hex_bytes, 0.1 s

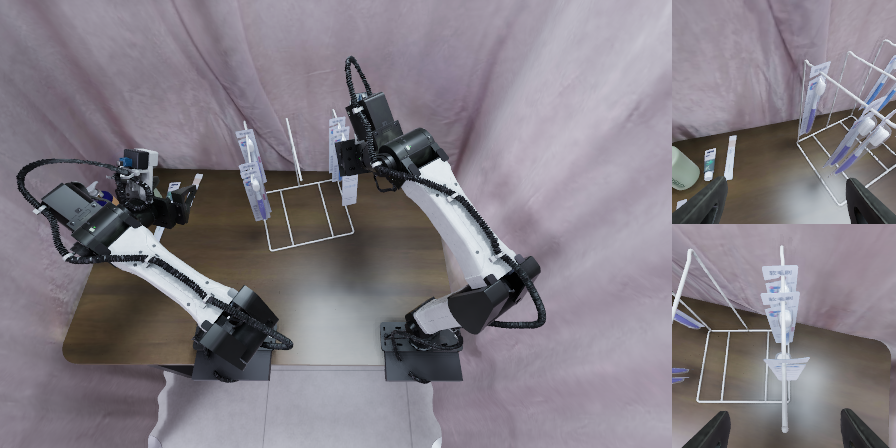R 53 571 501, -18 72 67, 97 1 26, 69. L -324 571 413, 25 38 89, 96 0 -26, 80. Camera 907, 1 87 50, 100 -1 0

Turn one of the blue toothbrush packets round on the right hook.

800800800800800800426800800800800800800259
